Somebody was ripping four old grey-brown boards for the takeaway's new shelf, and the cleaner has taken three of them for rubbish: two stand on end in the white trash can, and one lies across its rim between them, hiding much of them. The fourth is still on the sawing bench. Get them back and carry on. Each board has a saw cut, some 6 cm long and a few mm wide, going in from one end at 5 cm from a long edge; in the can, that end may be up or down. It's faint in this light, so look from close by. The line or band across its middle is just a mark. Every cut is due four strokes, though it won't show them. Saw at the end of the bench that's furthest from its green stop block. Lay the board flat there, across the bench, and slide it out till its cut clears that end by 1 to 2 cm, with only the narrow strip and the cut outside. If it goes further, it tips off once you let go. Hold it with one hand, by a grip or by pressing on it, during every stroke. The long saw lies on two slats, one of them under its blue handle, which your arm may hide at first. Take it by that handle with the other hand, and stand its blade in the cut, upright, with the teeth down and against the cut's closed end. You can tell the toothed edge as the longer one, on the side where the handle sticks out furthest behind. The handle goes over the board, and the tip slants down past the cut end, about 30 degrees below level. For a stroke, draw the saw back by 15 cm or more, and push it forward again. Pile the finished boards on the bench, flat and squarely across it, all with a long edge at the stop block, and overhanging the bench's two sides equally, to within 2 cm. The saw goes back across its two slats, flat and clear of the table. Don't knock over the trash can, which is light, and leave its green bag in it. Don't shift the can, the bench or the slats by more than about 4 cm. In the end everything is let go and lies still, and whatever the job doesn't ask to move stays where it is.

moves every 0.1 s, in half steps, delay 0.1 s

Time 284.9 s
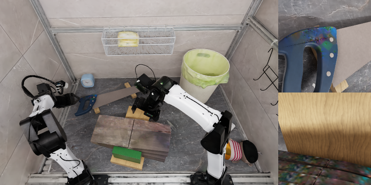C550 R499666344467594503590532470085 L399684385532571563591459500044

R510530400456498483500
R510530400456498483500
R510530400456498483500
R510530400456498483500
R510530400456498483500
R510528394457506485500
R512526390457514485500
R514526380455514486500
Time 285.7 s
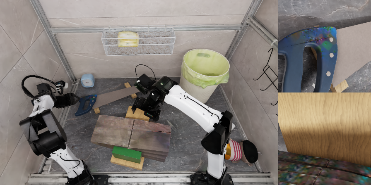C550 R499666344467594504589533468085 L399684385532571563591459500044

R514526375454510485500
R511528383454506485500
R506530390454502485500
R503530395454500488500
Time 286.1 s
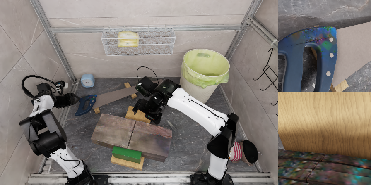C550 R501665342467594506587533462085 L399684385532571563591459500044

R503530395454498488500
R503530395454496488500
R503530395454496488500
R503530395454496488500
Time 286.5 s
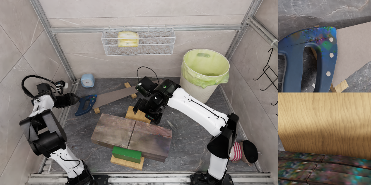C550 R501665342467594507586533461085 L399684385532571563591459500044

R503530395454496488500
R506524414458484489500
R509520435461474492500
R511512461463468495500
R513506491469468498500
R518488511479476503500
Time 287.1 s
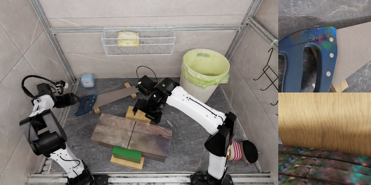C550 R500665341466594498589531468085 L399684385532571563591459500044

R518474527491484505500
R526434541512492513500
R530402546526498520500
R563390556544502517500
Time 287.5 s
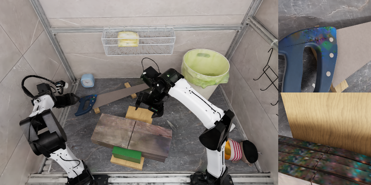C550 R503658346460591496589538474085 L399684385532571563591459500044

R598380562563504513500
R623384551569508505500
R629394543569512500500
R598430528550512496500
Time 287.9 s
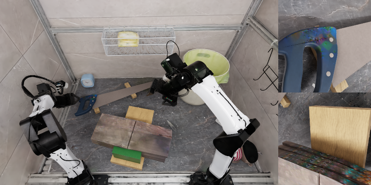C550 R517639353451584522583553483085 L399684385532571563591459500044

R568464522533510495500
R534494520516506494500
R515506519507504493500
R506504519506504495500
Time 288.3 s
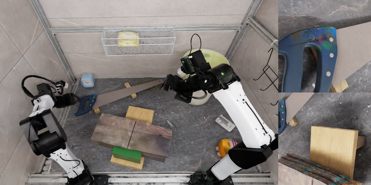C550 R528631354452579537583555489085 L399684385532571563591459500044

R505504517504504496500
R503504516504504496500
R505504514503504497500
R504504513
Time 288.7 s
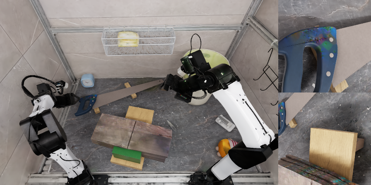C550 R528631355453579538583555490085 L399684385532571563591459500044

R502504509
R500504506
R500504503
R500504503
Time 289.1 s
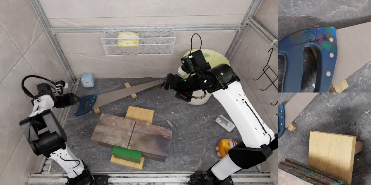C550 R529631356454579540583554489085 L399684385532571563591459500044

hold
hold
hold
hold
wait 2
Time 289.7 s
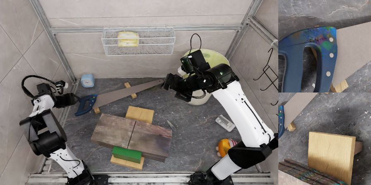C550 R529632356454579540583554489085 L399684385532571563591459500044

hold
hold
hold
hold
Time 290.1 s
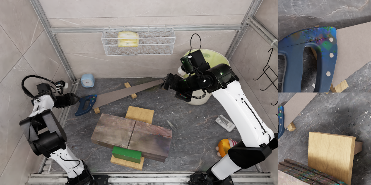C550 R529632356454579540583554489085 L399684385532571563591459500044

hold
hold
hold
hold
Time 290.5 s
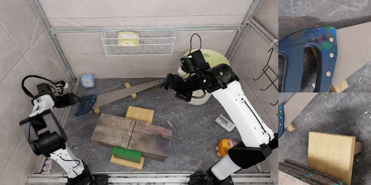C550 R529632356454579540583554489085 L399684385532571563591459500044

hold
hold
hold
hold
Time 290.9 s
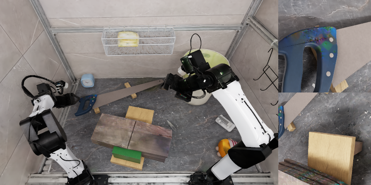C550 R529632356454579540583554489085 L399684385532571563591459500044

done
